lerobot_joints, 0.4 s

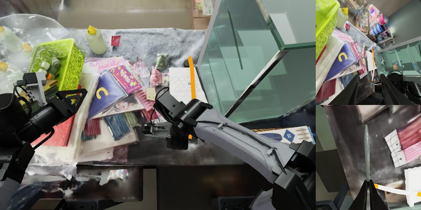R joints 44 102 74 -55 -4 -38, 234 -56 64, 1 13 -99, 99 -13 -1, 6. L joints -2 56 45 -14 32 -43, 320 218 244, 75 -54 -38, -6 -62 78, 49. Camera 69 -2 762, 39 0 -92, -2 -100 -1
{"right_j1.pos": 44.1, "right_j2.pos": 102.2, "right_j3.pos": 73.7, "right_j4.pos": -55.4, "right_j5.pos": -4.1, "right_j6.pos": -38.1, "right_grip.pos": 7, "left_j1.pos": -1.6, "left_j2.pos": 56.0, "left_j3.pos": 44.6, "left_j4.pos": -14.0, "left_j5.pos": 32.2, "left_j6.pos": -43.1, "left_grip.pos": 53}

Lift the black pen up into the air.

{"right_j1.pos": 45.3, "right_j2.pos": 111.9, "right_j3.pos": 100.4, "right_j4.pos": -58.3, "right_j5.pos": -17.5, "right_j6.pos": -8.7, "right_grip.pos": 0, "left_j1.pos": -1.6, "left_j2.pos": 56.0, "left_j3.pos": 44.6, "left_j4.pos": -14.0, "left_j5.pos": 32.2, "left_j6.pos": -43.1, "left_grip.pos": 52}
